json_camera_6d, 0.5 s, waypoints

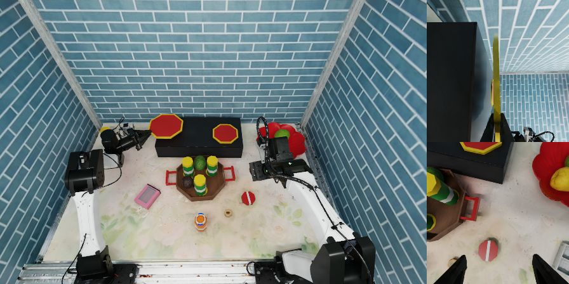R 181 102 825, -16 10 98, 97 -19 18, 71. L -309 -46 1031, 80 -45 40, 1 -65 -76, 6. Camera 890, 1 -64 -77
{"right": {"position": [0.181, 0.102, 0.825], "rotation": [-0.205, -0.977, 0.066, 0.965, -0.190, 0.180], "gripper": 0.071}, "left": {"position": [-0.309, -0.046, 1.031], "rotation": [-0.604, -0.609, 0.515, 0.007, -0.650, -0.760], "gripper": 0.006}}

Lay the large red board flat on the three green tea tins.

{"right": {"position": [0.181, 0.102, 0.825], "rotation": [-0.204, -0.977, 0.066, 0.965, -0.190, 0.180], "gripper": 0.072}, "left": {"position": [-0.262, -0.036, 0.957], "rotation": [-0.562, -0.665, 0.492, 0.004, -0.597, -0.802], "gripper": 0.000}}
